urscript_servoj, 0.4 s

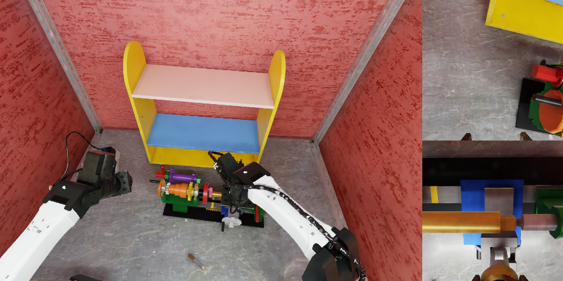R joints 36 95 85 -70 8 40, 284 -123 172, 22 -2 -98, -7 -100 0, 30. L joints -12 67 63 -47 -4 -24, 313 250 229, 63 -6 -78, 15 -97 20, 36. Camera -60 -33 882, 66 0 -75, 4 -100 3
servoj([0.6345, 1.6616, 1.4843, -1.2242, 0.1349, 0.6908]) # right
rq_move(174) # right
servoj([-0.2096, 1.1663, 1.0995, -0.8230, -0.0702, -0.4123]) # left
rq_move(156) # left

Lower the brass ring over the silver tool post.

servoj([0.6352, 1.6592, 1.4276, -1.1707, 0.1349, 0.6928]) # right
rq_move(255) # right
